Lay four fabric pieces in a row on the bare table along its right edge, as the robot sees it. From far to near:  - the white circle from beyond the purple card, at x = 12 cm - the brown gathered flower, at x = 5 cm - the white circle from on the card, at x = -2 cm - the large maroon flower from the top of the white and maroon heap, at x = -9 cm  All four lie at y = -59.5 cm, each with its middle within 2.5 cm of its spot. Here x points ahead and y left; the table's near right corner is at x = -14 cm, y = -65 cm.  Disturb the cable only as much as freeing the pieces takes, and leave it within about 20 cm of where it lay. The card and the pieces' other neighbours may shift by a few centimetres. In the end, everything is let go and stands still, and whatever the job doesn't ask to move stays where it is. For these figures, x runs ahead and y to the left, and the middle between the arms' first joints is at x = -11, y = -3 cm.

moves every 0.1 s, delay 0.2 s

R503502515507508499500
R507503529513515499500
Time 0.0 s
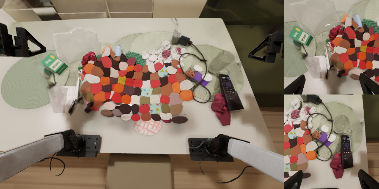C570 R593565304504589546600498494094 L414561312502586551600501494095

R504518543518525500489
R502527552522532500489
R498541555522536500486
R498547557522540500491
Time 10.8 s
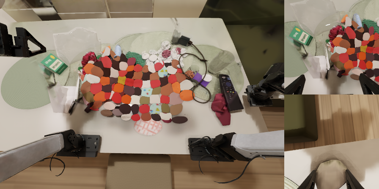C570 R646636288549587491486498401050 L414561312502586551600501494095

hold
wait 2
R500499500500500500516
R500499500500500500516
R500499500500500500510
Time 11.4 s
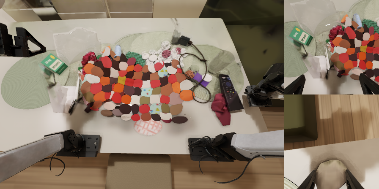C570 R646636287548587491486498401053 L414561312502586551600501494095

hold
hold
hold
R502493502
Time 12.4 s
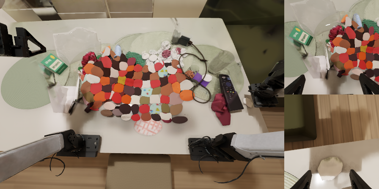C570 R646629287547588489485496401065 L414561312502586551600501494095

R432469524498506495492
R434487531499506494492
R439498538500507493492
R445514543500506493492
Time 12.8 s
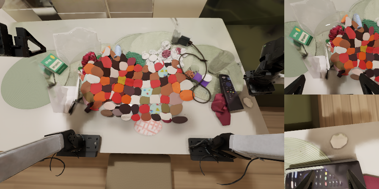C570 R628617298548587491487497401054 L414561312502586551600501494095

R447524543500505493492
R454523539500504494492
R460520537500503494492
R473510527501502494492
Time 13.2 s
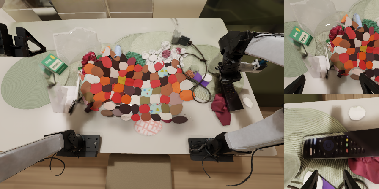C570 R607623315551586491489496401042 L414561312502586551600501494095

R483502518501501495492
R494496506500501495492
R500494501499501495492
R502495497498501495492
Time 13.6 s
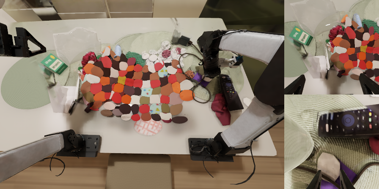C570 R597629325552585494490499401031 L414561312502586551600501494095

R503496496497501496492
R503496496497500496492
R503496496497500496492
R503497497498500497492
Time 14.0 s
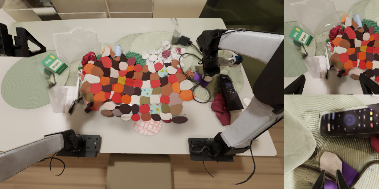C570 R597629326553585494489500401019 L414561312502586551600501494095

R501497498499500498494
R500498499
hold
hold
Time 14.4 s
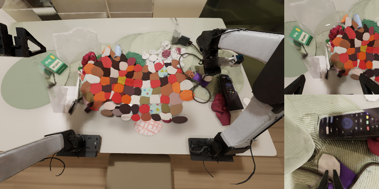C570 R598628325555583492488498401008 L414561312502586551600501494095

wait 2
R503511504502500500500
R507521507504499500500
R508527504503500500500
R507528499501500500500
R506523499
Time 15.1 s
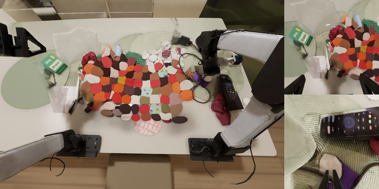C570 R598631326555583494489500401008 L414561312502586551600501494095

R505519500500500500500
R504516501
R504516501
R505512494
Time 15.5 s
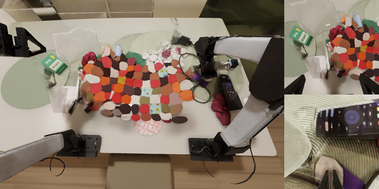C570 R598636325555583493488499401008 L414561312502586551600501494095

R506508488501499501500
R506508482
R505508478499500504500
R504509476498500504500
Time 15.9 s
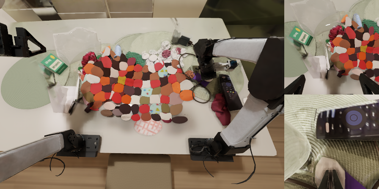C570 R600637324559581495489502401008 L414561312502586551600501494095

R503509475497500505500
R501507478496500505500
R499506482495501506500
R497503486495501506500
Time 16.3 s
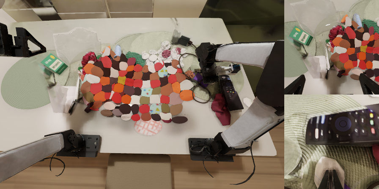C570 R602637319560580495489502401008 L414561312502586551600501494095

R497501485495500506500
R496495486495500507500
R495489487495499507500
R493481495498497510540
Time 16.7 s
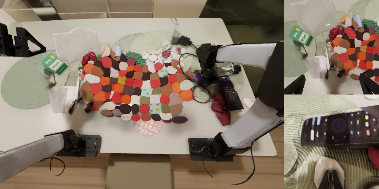C570 R602637318560580494489500401008 L414561312502586551600501494095

R491473505501495511540
R492473513505496510538
R494476514506497509517
R496486507503498507509
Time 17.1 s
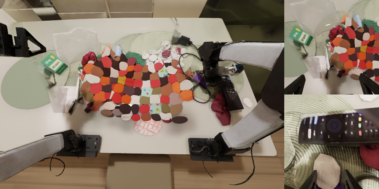C570 R600633317555583492492496400050 L414561312502586551600501494095

R497492502502499505500
R498494500502499504500
R498494501502499504500
R498494501502499504500
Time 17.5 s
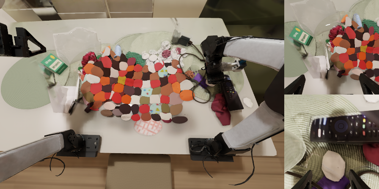C570 R600630320553585495493498400063 L414561312502586551600501494095

R498494501502499504500
R498494501502500503500
R499496500
hold
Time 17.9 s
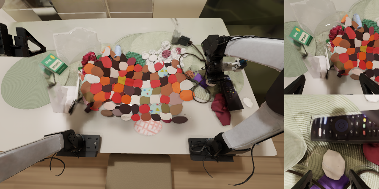C570 R599629320551586497494500400063 L414561312502586551600501494095

hold
hold
hold
hold
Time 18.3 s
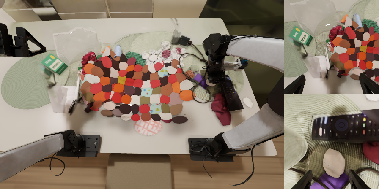C570 R599628320550587497494500400063 L414561312502586551600501494095

R502508501502499502500
R504515502504498505500
R506521499504499505500
R506523498503500505500
R502519501503499503500
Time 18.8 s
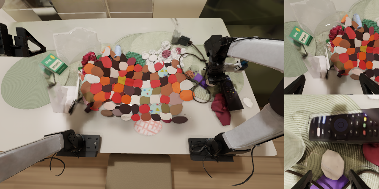C570 R601632318547588497494500400063 L414561312502586551600501494095

R500516503502499501500
R499514504
R499515504
R499518501
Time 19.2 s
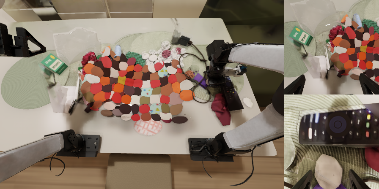C570 R602635317545589498494501400063 L414561312502586551600501494095

R499519498498500500500
R499518498
R499516499
R499514499
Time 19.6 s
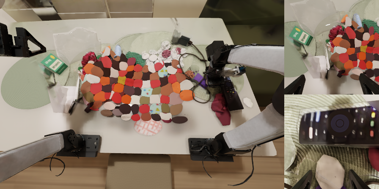C570 R602637318545589499494502400063 L414561312502586551600501494095

R499513499
R499513499499500500495
R499513499499500500495
R499511498499500500492
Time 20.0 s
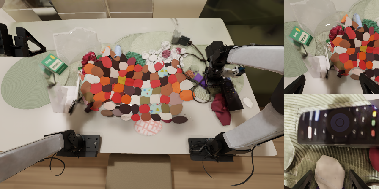C570 R602638318545589499494502400062 L414561312502586551600501494095

R499507499499500500492
R499507499499500500492
R498506499499500501492
R498506499499500501492
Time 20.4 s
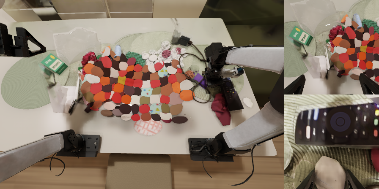C570 R602639317546589498494501400051 L414561312502586551600501494095

R498506499499500502492
R497506498499500502492
R497506498499500502495
R497506498499500502506
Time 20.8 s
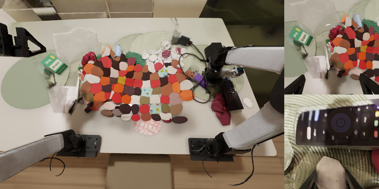C570 R602639318547588499494501400047 L414561312502586551600501494095

R497498493497500502500
R497489488494500502500
R496475485495500502500
R494462482495500502500
R494454487499500501500
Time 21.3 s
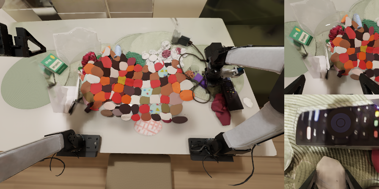C570 R602638317546589497494499400047 L414561312502586551600501494095

R496448497505500500500
R497457502506500500500
R497469501504500500500
R498478499
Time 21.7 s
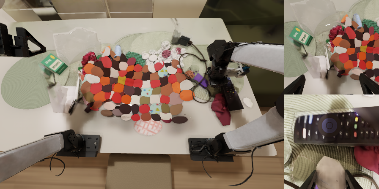C570 R601631314545589495494497400047 L414561312502586551600501494095

R499481499
R499481501
R499481502503501499500
R499482503504501499500
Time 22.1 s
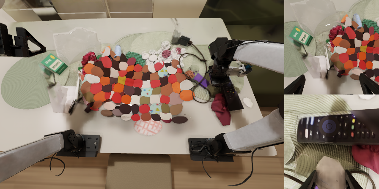C570 R600629313545589495494497400047 L414561312502586551600501494095

R500487502
R501494499
hold
hold
